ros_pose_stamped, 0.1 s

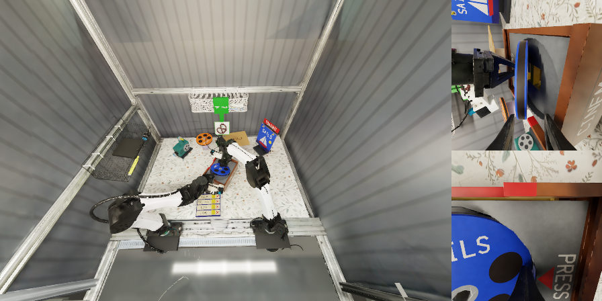R 395 -45 89, 10 16 -98, 87 -49 1, 0. L 271 27 130, 77 -44 -46, -40 23 -89, 32. Camera -135 -67 901, 63 1 -78, -2 -100 -2
right_pose: {position: {x: 0.3947, y: -0.0449, z: 0.0886}, orientation: {x: -0.860, y: -0.502, z: -0.082, w: 0.043}}
right_gripper: {position: 0.0000}
left_pose: {position: {x: 0.2711, y: 0.0266, z: 0.1300}, orientation: {x: -0.429, y: 0.738, z: -0.449, w: 0.262}}
left_gripper: {position: 0.0315}

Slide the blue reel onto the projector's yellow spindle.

right_pose: {position: {x: 0.3909, y: -0.0476, z: 0.0797}, orientation: {x: -0.860, y: -0.504, z: -0.073, w: 0.041}}
left_pose: {position: {x: 0.2736, y: 0.0224, z: 0.1367}, orientation: {x: -0.430, y: 0.736, z: -0.450, w: 0.265}}
left_gripper: {position: 0.0309}
